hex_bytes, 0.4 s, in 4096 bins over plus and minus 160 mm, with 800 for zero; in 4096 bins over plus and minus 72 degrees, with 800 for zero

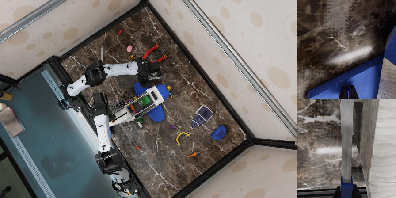R -231 1259 103, 2 100 2, 52 1 -86, 12. L -20 1321 286, 7 94 -33, 39 -33 -86, 2. Camera 1346, 0 99 15, 100 0 0

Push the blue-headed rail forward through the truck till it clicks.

8547FF8448008047FFFFF8008008008007FE806FCD
